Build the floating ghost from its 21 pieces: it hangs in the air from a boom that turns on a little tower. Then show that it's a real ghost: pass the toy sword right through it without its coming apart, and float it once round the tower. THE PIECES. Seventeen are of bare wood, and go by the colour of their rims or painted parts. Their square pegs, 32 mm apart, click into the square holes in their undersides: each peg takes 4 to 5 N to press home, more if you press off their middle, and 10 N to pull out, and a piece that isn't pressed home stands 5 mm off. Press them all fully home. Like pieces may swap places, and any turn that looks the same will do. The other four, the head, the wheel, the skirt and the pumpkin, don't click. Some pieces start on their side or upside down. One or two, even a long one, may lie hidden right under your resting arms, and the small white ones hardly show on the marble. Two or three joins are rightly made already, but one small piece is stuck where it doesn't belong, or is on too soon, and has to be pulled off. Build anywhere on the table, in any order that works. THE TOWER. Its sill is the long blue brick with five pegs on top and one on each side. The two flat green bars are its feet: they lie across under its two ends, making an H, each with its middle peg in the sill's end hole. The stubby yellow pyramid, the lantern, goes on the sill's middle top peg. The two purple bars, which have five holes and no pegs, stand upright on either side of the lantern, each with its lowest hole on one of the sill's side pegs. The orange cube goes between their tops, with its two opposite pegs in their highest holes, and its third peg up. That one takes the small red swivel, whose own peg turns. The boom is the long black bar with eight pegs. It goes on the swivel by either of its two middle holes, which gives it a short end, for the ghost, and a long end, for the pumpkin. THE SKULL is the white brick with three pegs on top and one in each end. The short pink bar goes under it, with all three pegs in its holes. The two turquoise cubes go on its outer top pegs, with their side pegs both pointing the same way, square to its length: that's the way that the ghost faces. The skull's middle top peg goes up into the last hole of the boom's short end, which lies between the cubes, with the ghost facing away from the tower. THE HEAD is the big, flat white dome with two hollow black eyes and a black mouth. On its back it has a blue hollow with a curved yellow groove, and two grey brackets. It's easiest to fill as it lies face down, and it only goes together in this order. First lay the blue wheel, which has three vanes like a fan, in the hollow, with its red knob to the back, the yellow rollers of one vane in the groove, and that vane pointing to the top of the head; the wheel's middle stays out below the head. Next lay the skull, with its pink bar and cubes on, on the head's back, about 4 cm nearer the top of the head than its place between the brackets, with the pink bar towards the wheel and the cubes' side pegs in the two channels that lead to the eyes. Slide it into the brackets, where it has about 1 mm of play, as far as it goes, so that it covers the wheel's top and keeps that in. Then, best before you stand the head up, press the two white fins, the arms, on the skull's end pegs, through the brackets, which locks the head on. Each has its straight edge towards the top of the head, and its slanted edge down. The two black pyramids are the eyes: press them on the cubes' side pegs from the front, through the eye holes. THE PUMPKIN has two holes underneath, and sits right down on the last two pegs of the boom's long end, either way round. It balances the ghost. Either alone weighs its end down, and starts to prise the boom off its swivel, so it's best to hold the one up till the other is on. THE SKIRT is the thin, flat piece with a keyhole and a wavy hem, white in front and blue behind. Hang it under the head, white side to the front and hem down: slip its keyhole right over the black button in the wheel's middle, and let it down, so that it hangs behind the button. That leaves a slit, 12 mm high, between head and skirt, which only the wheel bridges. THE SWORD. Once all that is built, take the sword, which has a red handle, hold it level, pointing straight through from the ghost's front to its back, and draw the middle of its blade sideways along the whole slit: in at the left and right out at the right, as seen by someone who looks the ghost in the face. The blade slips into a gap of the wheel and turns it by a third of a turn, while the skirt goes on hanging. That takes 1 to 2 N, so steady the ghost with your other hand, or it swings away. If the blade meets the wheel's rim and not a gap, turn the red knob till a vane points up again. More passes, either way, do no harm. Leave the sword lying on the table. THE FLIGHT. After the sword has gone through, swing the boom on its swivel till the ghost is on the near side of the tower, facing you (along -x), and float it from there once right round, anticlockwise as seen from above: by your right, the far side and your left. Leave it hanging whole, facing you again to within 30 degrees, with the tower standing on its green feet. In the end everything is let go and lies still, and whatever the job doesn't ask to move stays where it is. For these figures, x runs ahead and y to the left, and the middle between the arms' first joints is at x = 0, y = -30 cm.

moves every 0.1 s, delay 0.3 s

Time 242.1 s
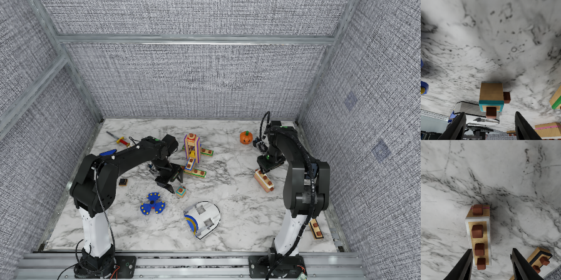C550 R564698372500600505588497547047 L464705354533592481551499586056

R515493526504515504500 L455463495511519504500
R509496519503511504500 L468471497509515503500
R510496523506511504500 L467472499510516503500
R512498528509512504500 L464472500511517503500
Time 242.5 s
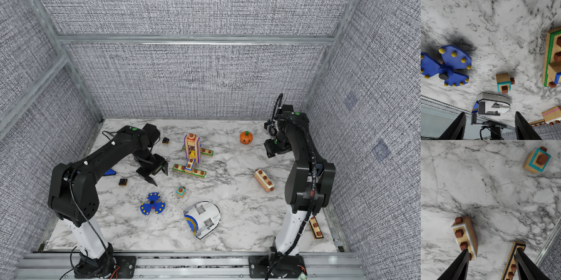C550 R571686383502599517595493531053 L449691353529595487562492578056

R516501538512514504500 L457469501512518504500
R518508544513515504500 L454470504513519504500
R518512546514515504500 L454473505514520505500
R517513546515514504500 L456477505514521505500
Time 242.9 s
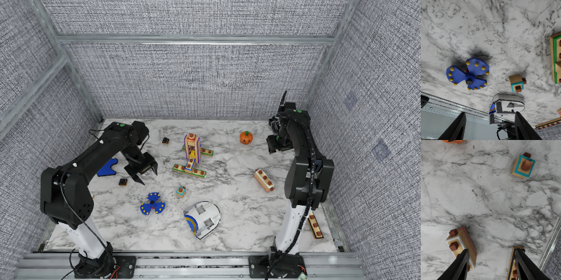C550 R574687389502598520598494520053 L439686352524596487572491569056

R516514544515513503500 L454482504513521506500
R515515541515512503500 L453485505512522506500
R514518537513510503500 L453487505511521507500
R512519529511508503500 L453491501508522507500
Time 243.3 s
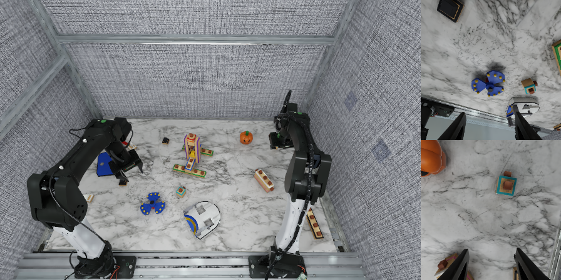C550 R579694399503596527600495506053 L425682353519598490582490557056

R510518525509507503500 L454494498506522507500
R509516521508506502500 L453497495505523507500
R507510519507504502500 L453502492502522506500
R506507515506503502500 L454507490500523506500
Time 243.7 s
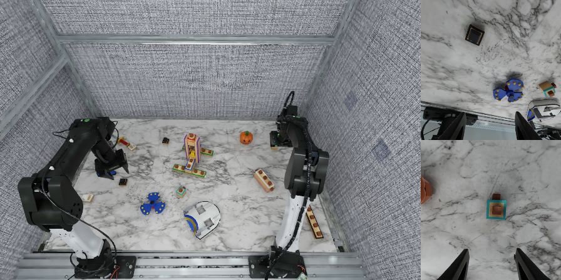C550 R582700407504593536600497496053 L411682353514599492590491542056

R505505512505502501500 L455510490499522505500
R505503510505502501500 L456515492498522505500
R504502508504501501500 L456520496498522504500
R504502506503501501500 L456523499498522504500
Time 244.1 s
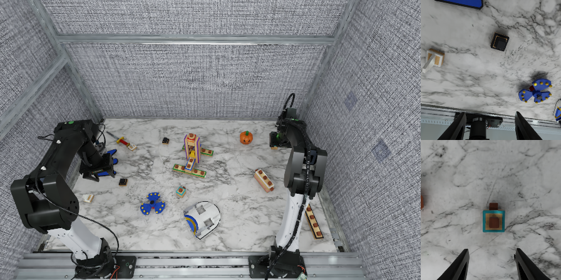C550 R583704411505592539600498492053 L397684350509599489596494526056

R504501506503501501500 L468516502500517504500
R503501506 L469517503501516504500
R503501505 L470518504501515503500
R503501505 L468521503501514503500
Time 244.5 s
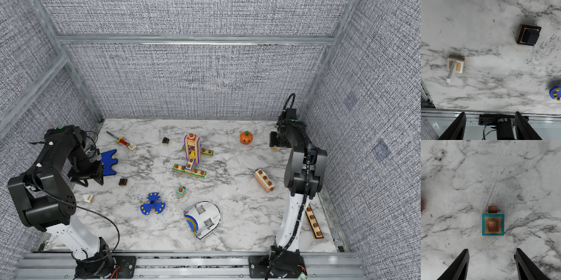C550 R583704412505591540600498492053 L385691347505598482599497510056

R503501505 L473517504501511503500
R503501505 L478514505502510503500
R503501505 L481511506502508503500
R503501504 L482511504502507503500
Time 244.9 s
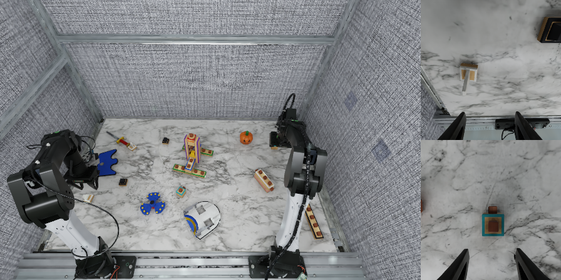C550 R583704412505591540600498491053 L378697346503598480600497499056

R502501503 L484511503501506503500
R501501502 L485509503502505503500
R501501502 L487506504502504503500
R501501502 L487506503502504502500
